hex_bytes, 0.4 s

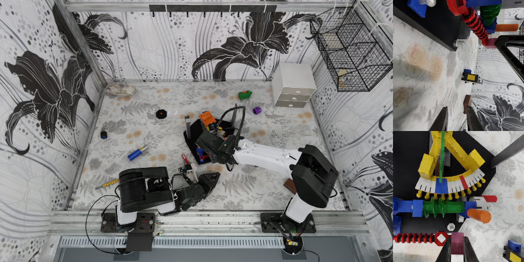R 100 808 398, 10 84 54, 94 -26 24, 15. L 76 854 294, 70 32 64, 24 -95 21, 20. Camera 903, -1 86 52, 100 1 0

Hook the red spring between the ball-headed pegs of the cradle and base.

7DF7F1835800800800FFF7FD807803800800800C73
